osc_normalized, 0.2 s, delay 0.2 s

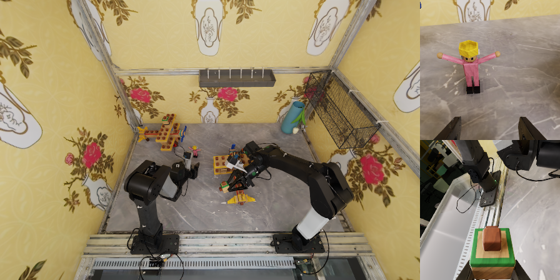R 186 -16 186, -45 82 -36, 82 21 -54, 30. L 388 163 60, 87 -35 -36, -36 -93 5, 53. Camera -141 58 882, 65 1 -76, 0 -100 -2

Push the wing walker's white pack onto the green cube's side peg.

[0.000, 0.000, 0.000, 0.000, 0.000, 0.000, 1.00, 0.024, 0.003, -0.008, 0.010, -0.009, 0.014, -0.21]
